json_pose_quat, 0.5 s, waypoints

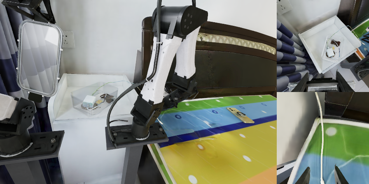R 189 -345 75, 59 19 -78, 31 -95 1, 39. L 150 109 429, 62 -36 -70, -50 -87 0, 45. Camera -320 -37 440, 84 -30 -45, -27 -95 14
{"right": {"position": [0.189, -0.345, 0.075], "rotation": [0.048, -0.933, -0.147, -0.325], "gripper": 0.039}, "left": {"position": [0.150, 0.109, 0.429], "rotation": [0.101, 0.890, -0.238, 0.375], "gripper": 0.045}}

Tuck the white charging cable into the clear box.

{"right": {"position": [0.187, -0.345, 0.067], "rotation": [0.062, -0.928, -0.147, -0.337], "gripper": 0.038}, "left": {"position": [0.150, 0.109, 0.428], "gripper": 0.027}}
